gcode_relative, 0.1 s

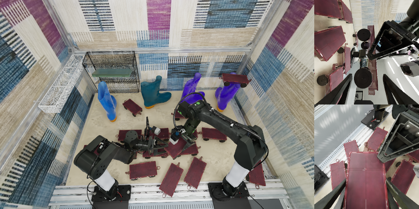R 185 -46 176, -44 48 -76, 77 64 -4, 75. L 178 16 161, -15 -99 0, 0 0 100, 66. Camera -114 57 879, 63 0 -78, -2 -100 -2

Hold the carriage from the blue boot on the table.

T1 G91 G1 X0.0 Y0.0 Z0.0 A0.0 B0.0 C0.0 S67.0
T2 G91 G1 X0.5 Y3.6 Z1.5 A-0.3 B-0.2 C-0.1 S66.6
